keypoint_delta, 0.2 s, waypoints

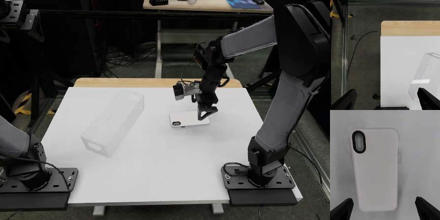R 135 510 528, -21 98 -1, -12 -2 99, 92. L -381 250 525, 1 90 43, 100 -3 3, 92. Camera 556, 2 70 71, 100 -3 0

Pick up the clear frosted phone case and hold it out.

R500502496498496493497502493
